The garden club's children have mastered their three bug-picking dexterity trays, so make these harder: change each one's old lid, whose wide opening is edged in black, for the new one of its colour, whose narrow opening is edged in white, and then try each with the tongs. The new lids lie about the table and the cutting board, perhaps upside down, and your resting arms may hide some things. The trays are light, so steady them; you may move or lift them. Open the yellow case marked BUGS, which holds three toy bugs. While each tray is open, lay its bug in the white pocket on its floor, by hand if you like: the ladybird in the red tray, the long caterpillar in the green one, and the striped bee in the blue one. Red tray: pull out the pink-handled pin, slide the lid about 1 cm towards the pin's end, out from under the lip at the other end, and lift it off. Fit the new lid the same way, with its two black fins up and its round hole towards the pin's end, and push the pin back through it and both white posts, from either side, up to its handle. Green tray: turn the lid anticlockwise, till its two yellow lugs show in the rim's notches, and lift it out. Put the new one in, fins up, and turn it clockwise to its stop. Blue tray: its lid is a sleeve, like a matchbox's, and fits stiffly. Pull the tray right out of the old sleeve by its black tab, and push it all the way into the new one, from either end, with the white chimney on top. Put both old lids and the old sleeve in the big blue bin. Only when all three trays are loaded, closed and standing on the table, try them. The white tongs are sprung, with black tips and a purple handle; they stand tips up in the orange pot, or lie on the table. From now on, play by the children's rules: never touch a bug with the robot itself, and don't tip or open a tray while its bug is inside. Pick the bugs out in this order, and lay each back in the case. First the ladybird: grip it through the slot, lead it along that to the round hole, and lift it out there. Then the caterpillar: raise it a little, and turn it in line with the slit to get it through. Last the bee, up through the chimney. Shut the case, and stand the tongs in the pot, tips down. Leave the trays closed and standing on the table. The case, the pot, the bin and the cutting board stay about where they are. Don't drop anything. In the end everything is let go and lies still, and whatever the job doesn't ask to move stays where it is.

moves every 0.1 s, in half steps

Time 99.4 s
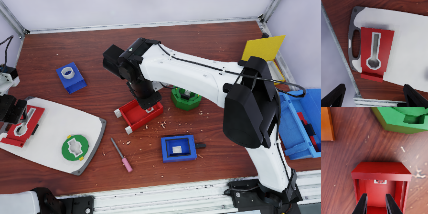C564 R489641324506598517556510418025 L388628300483599504598517489088

R505484492 L445560424466514499500
R502482496 L462556438474512497500
R500482498 L482538462484512498500
R500488500 L492522481490508499500
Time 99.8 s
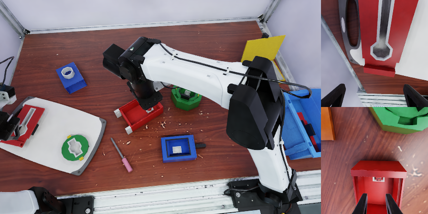C564 R490639324505598517557511418025 L381635291484598493598515484088

L497510492494506501500
R500504502 L501508492494504499500
R500506502 L503508492494504499500
R500504502 L505510490494502497500
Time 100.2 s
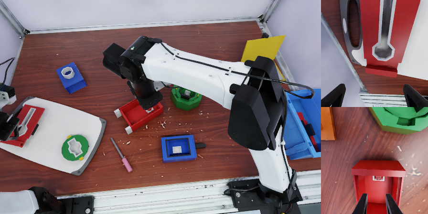C564 R490638323505598517557512418025 L381635291483598493597516482088

R500504502 L505510490494502497500
R500504502 L505506492
R500504502 L502502496
R500504502
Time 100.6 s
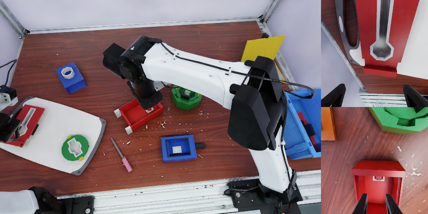C564 R490638324505598518557512418025 L381636291484598492597515481088

R500504502
R500504500
R500504500
R498504500 L503530492487500491500
L503562486476500482500
L504574484470500479500
L499564486474500481500
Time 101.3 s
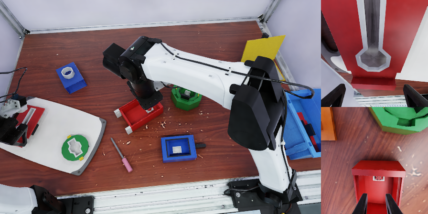C564 R490638324505598518557512419025 L383646288493597478598502480088

L495530493487498491500
L492506499
L491490505
L491488505
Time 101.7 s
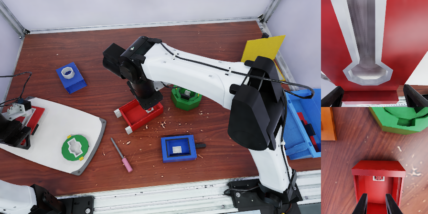C564 R490638324505598518557512419025 L383649287496596473598498480088

L491490505
L494490503
L496492502
L498494500
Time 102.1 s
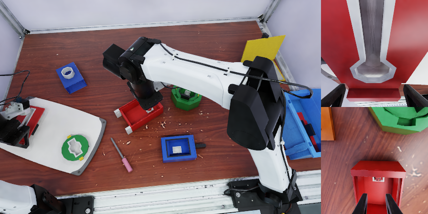C564 R490639323506598517557511418025 L382649288496596474598499480088

L500496500
hold
hold
L500498500502500500469
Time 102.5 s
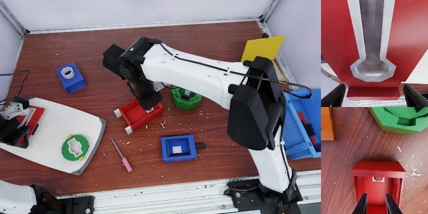C564 R490639323506598517557511418025 L382648288496596474598499480081

L500498500502500500469
L500498500502500500484
L500498502502500500492
L500498502502502500492
L500498502502502500492
